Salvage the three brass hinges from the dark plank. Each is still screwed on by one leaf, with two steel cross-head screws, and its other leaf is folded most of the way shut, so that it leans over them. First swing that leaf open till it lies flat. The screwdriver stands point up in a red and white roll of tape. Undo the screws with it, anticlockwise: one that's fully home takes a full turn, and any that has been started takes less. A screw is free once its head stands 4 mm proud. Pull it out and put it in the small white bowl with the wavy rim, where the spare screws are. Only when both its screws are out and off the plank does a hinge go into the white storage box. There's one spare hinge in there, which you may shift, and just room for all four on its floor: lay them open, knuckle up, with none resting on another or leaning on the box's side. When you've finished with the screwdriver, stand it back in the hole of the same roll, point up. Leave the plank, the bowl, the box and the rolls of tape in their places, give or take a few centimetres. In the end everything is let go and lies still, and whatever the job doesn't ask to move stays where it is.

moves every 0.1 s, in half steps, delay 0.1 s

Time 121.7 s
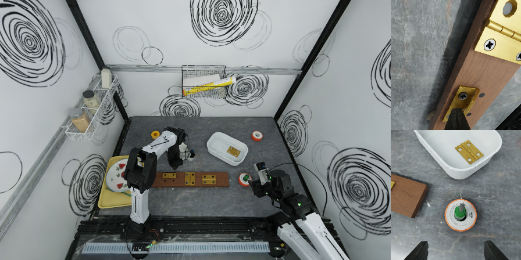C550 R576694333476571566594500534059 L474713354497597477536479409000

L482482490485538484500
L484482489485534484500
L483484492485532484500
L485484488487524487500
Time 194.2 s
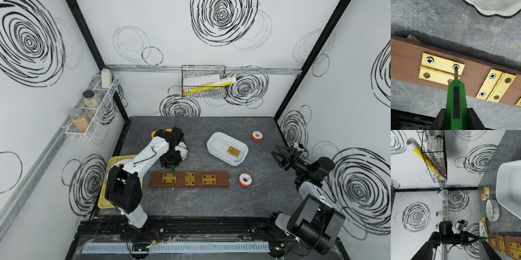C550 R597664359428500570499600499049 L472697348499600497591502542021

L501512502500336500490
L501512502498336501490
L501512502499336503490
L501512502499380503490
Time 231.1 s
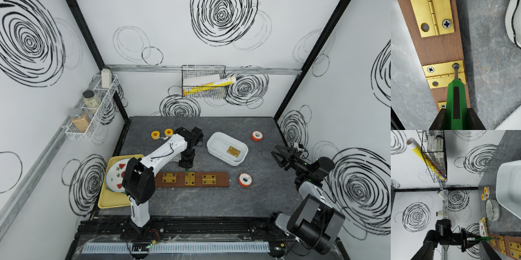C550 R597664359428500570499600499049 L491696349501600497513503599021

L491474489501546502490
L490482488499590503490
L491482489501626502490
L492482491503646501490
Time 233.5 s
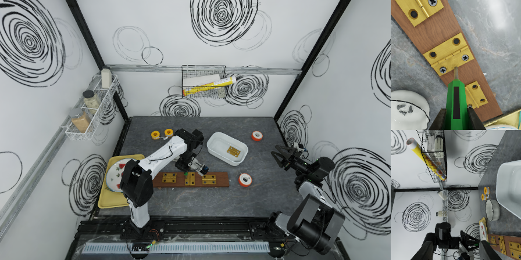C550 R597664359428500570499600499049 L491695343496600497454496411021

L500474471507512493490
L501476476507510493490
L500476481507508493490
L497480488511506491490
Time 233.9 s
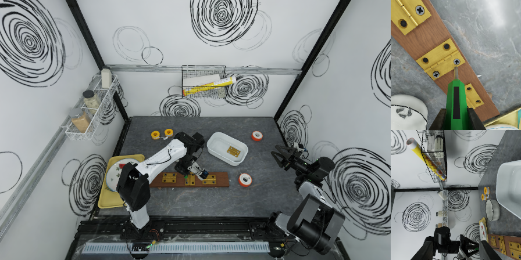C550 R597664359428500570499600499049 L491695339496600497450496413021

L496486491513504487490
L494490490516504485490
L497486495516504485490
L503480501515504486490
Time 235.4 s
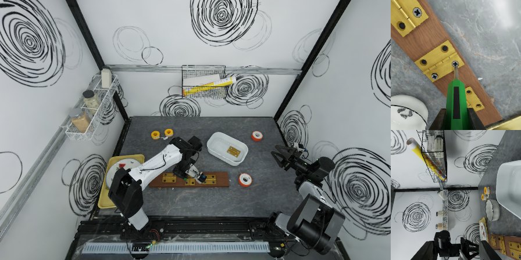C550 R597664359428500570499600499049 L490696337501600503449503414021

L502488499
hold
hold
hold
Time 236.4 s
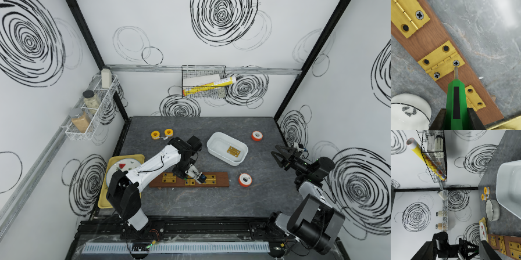C550 R597664359428500570499600499049 L490695337502600505447505415021

L504510500
L504508500
L504508502
L503510501
L503508501
L504508502
L504510502
L503510501
L503510501
L504508502
L504508502
L504508502
L504510502
L504510502
L503506501
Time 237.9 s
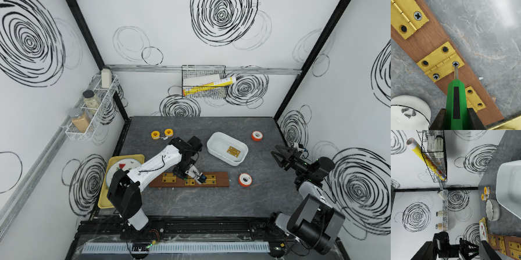C550 R597664359428500570499600499049 L491695337501600504447504416021

L503504501
hold
hold
hold
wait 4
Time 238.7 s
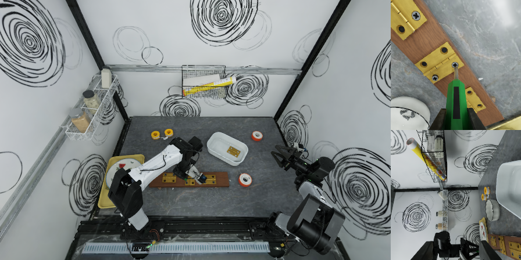C550 R597664359428500570499600499049 L491696337501600503447503415021

hold
L503496501
L503496501
L504498502
L504500502
L504500502
L504498502
L504496502
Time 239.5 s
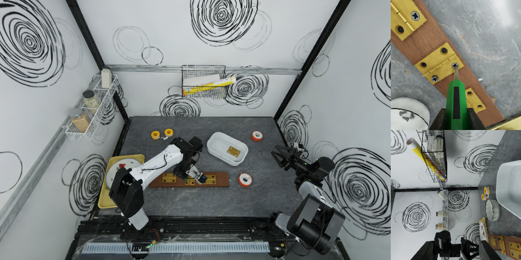C550 R597664359428500570499600499049 L491697337500600502447502415021

L504496502
L503496501
hold
hold
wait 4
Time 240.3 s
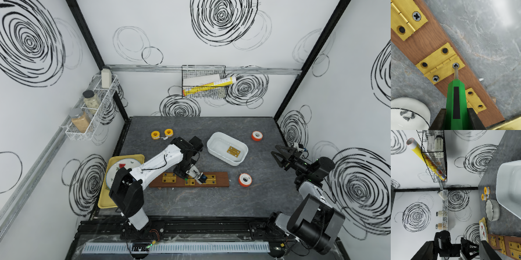C550 R597664359428500570499600499049 L491696337501600503447502415021

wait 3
L497502499
L496504498498500501490
L496506498
L497508499
L497510499498500504490
L497510499
L497512499
L497510499
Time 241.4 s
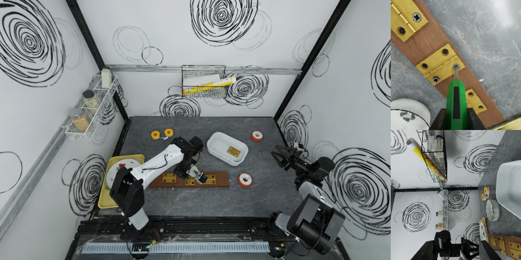C550 R597664359428500570499600499049 L491697337500600502447502416021

L497514499496500505490
L497520499494500506490
L496520500494500506490
L496516498496500505490
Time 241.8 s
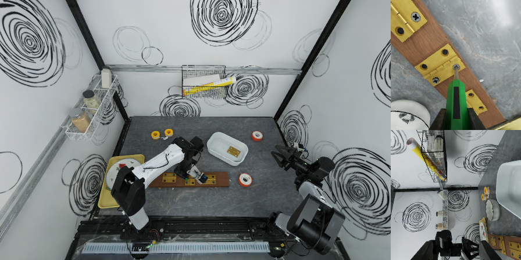C550 R597664359428500570499600499049 L491698338499600501446500416021

L496510498
L496510498
L496510498
L496510498
L496510498
L496510498
L496510498
L496510498
L496510498
L497510499498500501490
L496510500502498499490
L496510500502454499490
L494510499500410500490
L496510498500374500490
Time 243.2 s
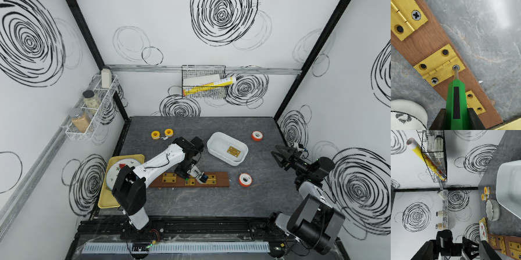C550 R597664359428500570499600499049 L491698338499600501454500411021

L496510498500356500490
L496510498502346499490
L497510495500340500490
L497510495500338500490
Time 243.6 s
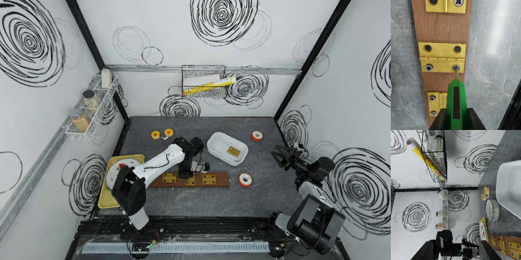C550 R597664359428500570499600499049 L491698338498600500518500402021

L497510495500338500490
L498510497500338500490
L498512497501338502490
L498512497501338502490
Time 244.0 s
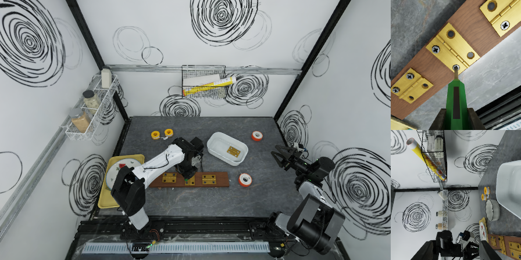C550 R597664359428500570499600499049 L490698337497600499581501441021

L499512498501336502490
L499512498501336502490
L499512498501336502490
L500512500501338502490
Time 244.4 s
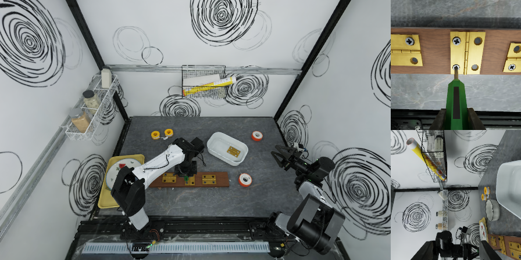C550 R597664359428500570499600499049 L490698337498600498599502515021

L498512501499338503490
L499512503499338503490
L500512504501336502490
L500512504501380502490
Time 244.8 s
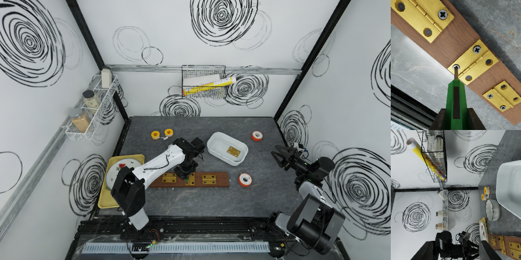C550 R597664359428500570499600499049 L491698336500600497561502579021

L500514504499424503490
L499514503499462503490
L499514503499480503490
L498514504499490503490
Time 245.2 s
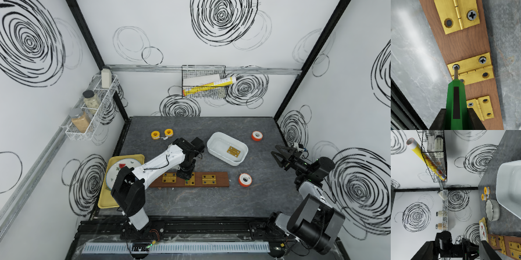C550 R597664359428500570499600499049 L491698336501600498527502596021

L498514504499494503490
L498514504
L498514504
L499486503
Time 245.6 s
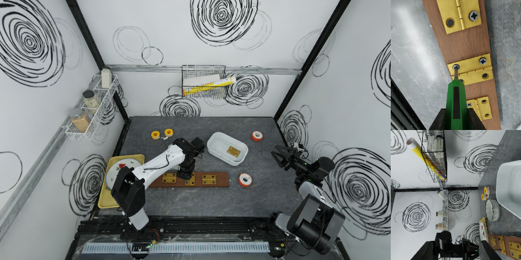C550 R597664359428500570499600499049 L491698336501600498524502597021

L499458503
L498460504
L496464500
L490476495503544501490
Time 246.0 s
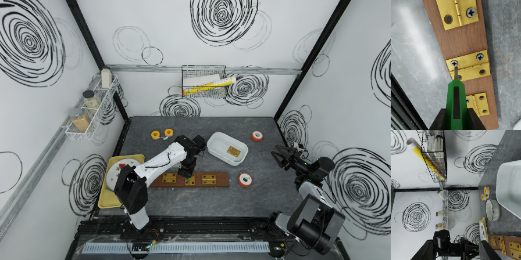C550 R597664359428500570499600499049 L492695337501600497524503597021

L487484491502590503490
L487484494504630502490
L487484494503650501490
L485484495503660501490
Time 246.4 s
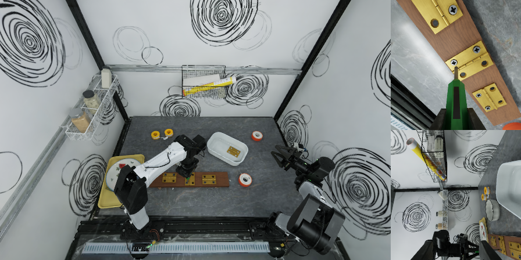C550 R597664359428500570499600499049 L492695337500600496559503581021

L485484495504666500490
L485484495504668500490
L483484496504668500490
L482484497504668500490
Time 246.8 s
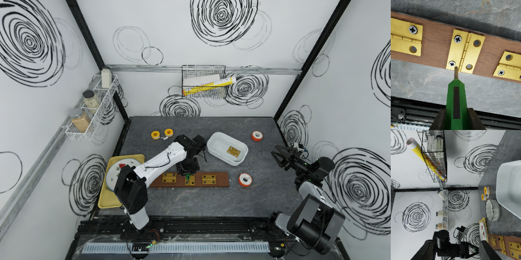C550 R597664359428500570499600499049 L492695337499600496599502516021

L483484499504668500490
L483484499506670498490
L484484501506670498490
L485484503506670498490
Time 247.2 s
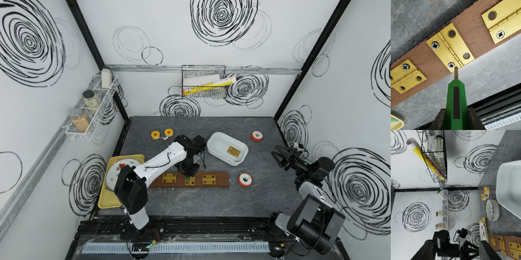C550 R597664359428500570499600499049 L493695337498600496579500439021

L483484504506668498490
L484484505506668498490
L484484508506668498490
L482488505509622496490
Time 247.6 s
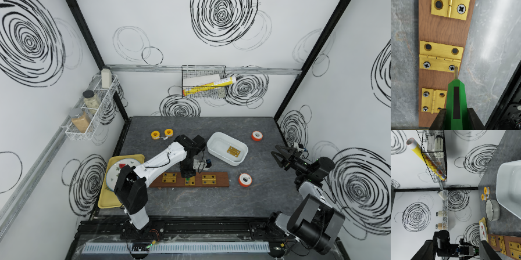C550 R597664359428500570499600499049 L493695337498600498511498401021

L479494504513576494490
L479496504515538493490
L485486507516518492490
L491478513516508492490
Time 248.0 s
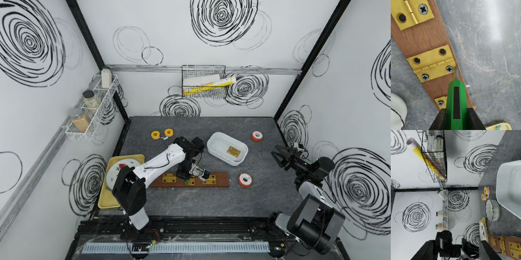C550 R597664359428500570499600499049 L491697335498600497471497404021

L493480512515504493490
L490482511511502495490
L489480509511500495490
L489478509511500495490
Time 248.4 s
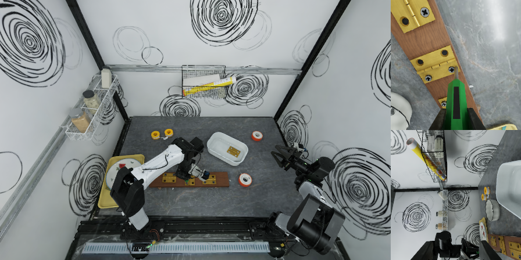C550 R597664359428500570499600499049 L492697336500600499468499405021

L489478509511500495490
L489478509511500495490
L489478509511500495490
L489478509511498495490
L489478509511498495490
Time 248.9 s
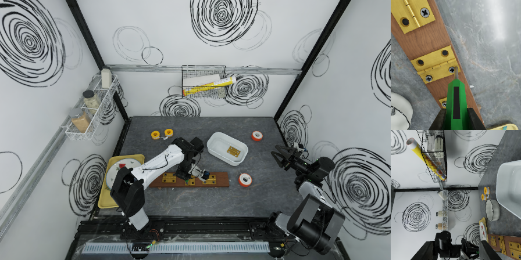C550 R597664359428500570499600499049 L492697336500600499468500405021

L489478509511498495490
L489478509511498495490
L489478509511498495490
L488478508511498495490
L490482506509498496490
L493490504
L497500502
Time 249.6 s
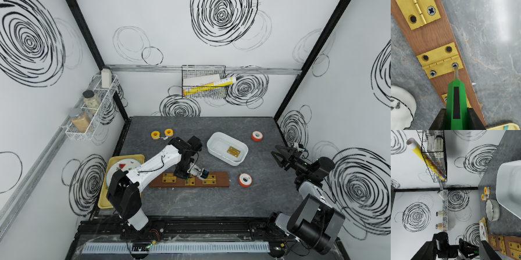C550 R597664359428500570499600499049 L491694336503600503469504405021

L498500504
L498500504
L498500504
L498500504
L498500504
L498500504
L498500504
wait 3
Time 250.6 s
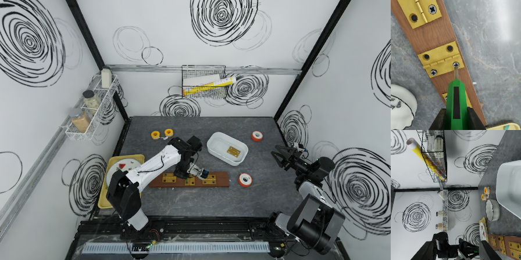C550 R597664359428500570499600499049 L491694337502600504469505405021

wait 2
L500504500498488501490
L499510503495474503490
L499510503495474503490
L499508503497480502490
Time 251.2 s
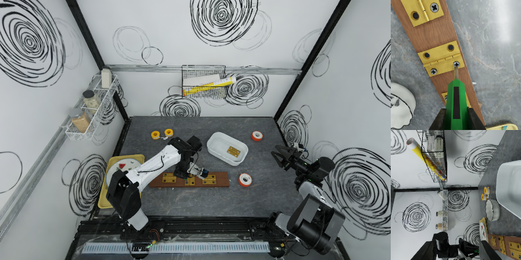C550 R597664359428500570499600499049 L490694337502600504473505404021

L501508502497488502490
L501508502497492502490
L501508502497494502490
L503508501497496502490
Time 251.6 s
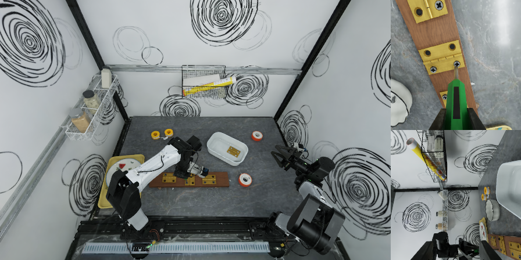C550 R597664359428500570499600499049 L490694337502600504478505403021

L503508501
L503508501
L503508501
L503508501
L503508501
L503506501
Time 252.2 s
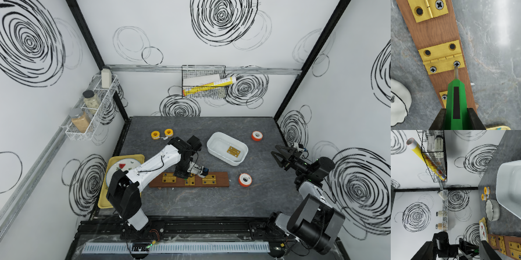C550 R597664359428500570499600499049 L490695337502600504479504402021

L502502499
L500500500
hold
hold
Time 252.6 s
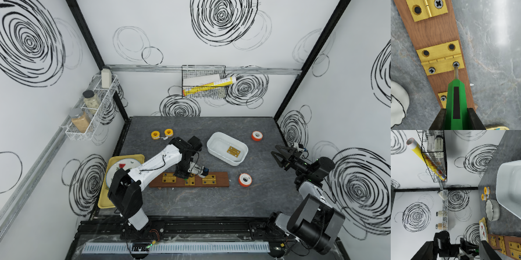C550 R597664359428500570499600499049 L490696337501600503480503402021

L502500499
L502502496498502501490
L503502498
L503504498
L503504498
L503504498498502501490
L503504498
L503506501497500502490
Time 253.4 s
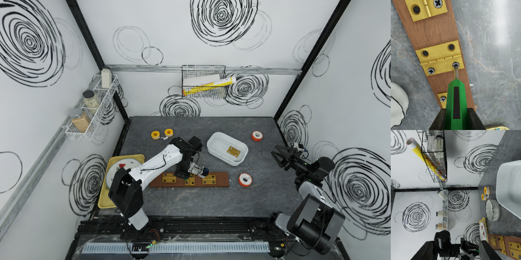C550 R597664359428500570499600499049 L490696337500600502480502402021

L503510501496500505490
L503516501494500506490
L503516498494502506490
L502516499496502505490
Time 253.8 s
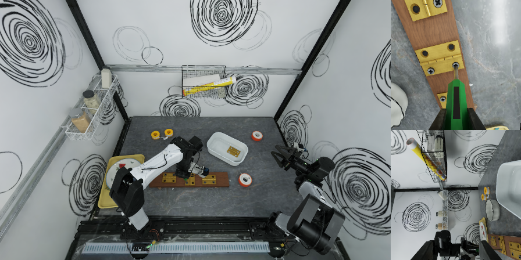C550 R597664359428500570499600499049 L490697338499600501480501402021

L502516499
L502516499
L502516499
L502516499
L502516499
L502516499
L502516499
L502494499
L502474499
L501474497
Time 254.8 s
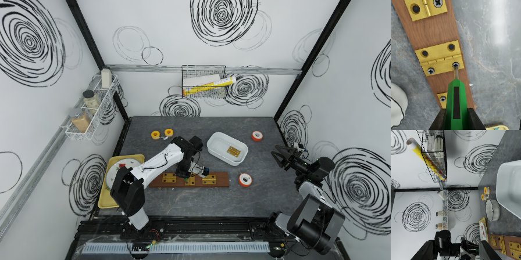C550 R597664359428500570499600499049 L491696338498600500480500402021

L500478496
L492490491505500497490
L489496490511500491490
L489496490511500491490
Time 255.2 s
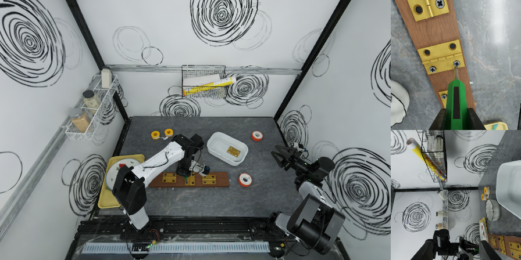C550 R597664359428500570499600499049 L491695338498600500480500402021

L495488496509500492490
L502484503509500492490
L502488503506500494490
L501490502505500497490
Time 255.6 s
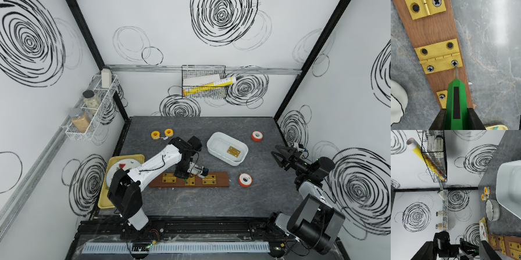C550 R597664359428500570499600499049 L490695337500600503480502402021

L500490500
L500490500
L500490500
L500490500
L500490500
L500490500
L499492498
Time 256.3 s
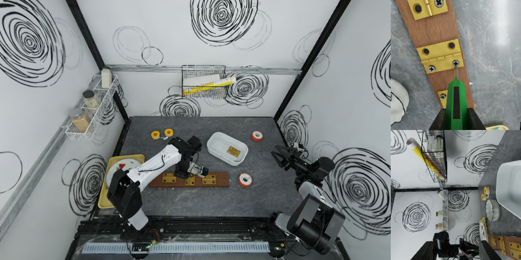C550 R597664359428500570499600499049 L490695337501600503481504402021

L500496500
hold
hold
hold
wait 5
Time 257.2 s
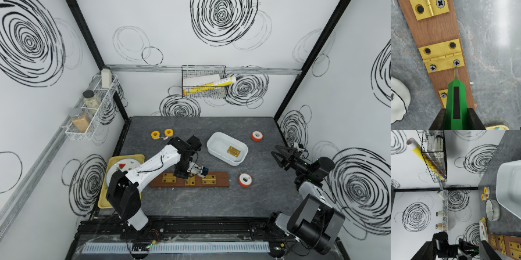C550 R597664359428500570499600499049 L490694337501600504481505402021

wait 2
L503506498498504501490
L506512498497506502490
L504512500495508503490
L504512500495506503490
L504512500495504503490
L504512500495504503490
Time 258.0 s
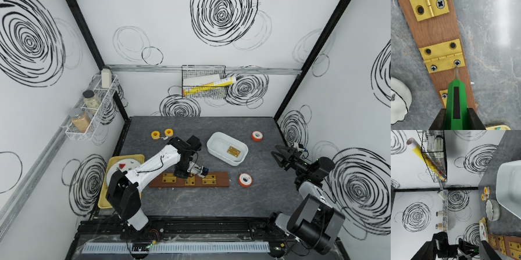C550 R597664359428500570499600499049 L490694337502600505480505402021

L503512501495504503490
L504512500495504503490
L504512500495502503490
L504512500
L504512500
L504512500
L503512501
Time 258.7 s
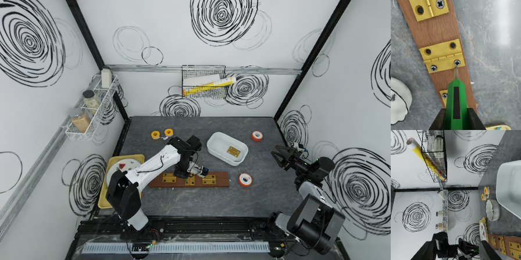C550 R597664359428500570499600499049 L490694337502600505479505402021

L502510499
L502506499
hold
hold
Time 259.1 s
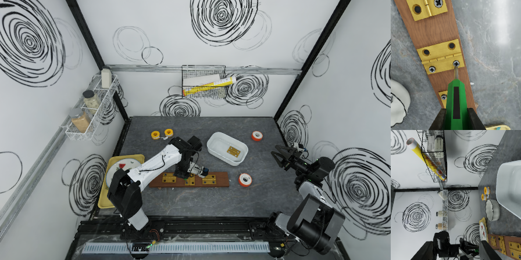C550 R597664359428500570499600499049 L490695337500600503479503402021

hold
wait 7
L505500497
L508502497
L506502498
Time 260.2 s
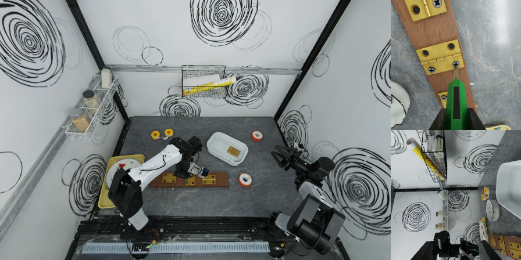C550 R597664359428500570499600499049 L490696337500600503478503402021

L504500500
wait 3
L503500501
L502502503
L502502503498498501490
L502504503
L502504503
